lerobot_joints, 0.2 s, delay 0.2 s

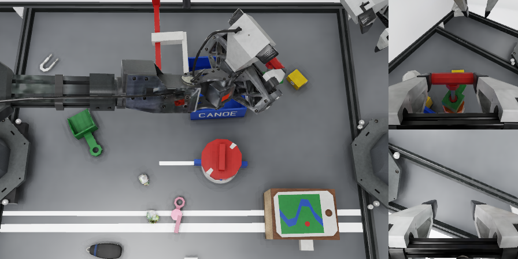R joints -70 -12 30 0 80 -90, 235 -379 162, -13 -2 -99, 92 36 -13, 45. L joints 6 25 -10 59 31 -70, 153 -152 229, 52 -71 -48, -81 -58 -2, 54. Camera -158 -16 821, 29 1 -96, 0 -100 -1
{"right_j1.pos": -70.4, "right_j2.pos": -11.7, "right_j3.pos": 29.9, "right_j4.pos": -0.4, "right_j5.pos": 80.1, "right_j6.pos": -89.9, "right_grip.pos": 69, "left_j1.pos": 5.5, "left_j2.pos": 25.4, "left_j3.pos": -9.8, "left_j4.pos": 59.1, "left_j5.pos": 31.2, "left_j6.pos": -70.0, "left_grip.pos": 83}

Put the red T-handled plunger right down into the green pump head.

{"right_j1.pos": -70.4, "right_j2.pos": -11.7, "right_j3.pos": 29.9, "right_j4.pos": -0.4, "right_j5.pos": 80.1, "right_j6.pos": -89.9, "right_grip.pos": 71, "left_j1.pos": 5.5, "left_j2.pos": 26.1, "left_j3.pos": -8.4, "left_j4.pos": 61.7, "left_j5.pos": 30.3, "left_j6.pos": -72.8, "left_grip.pos": 20}
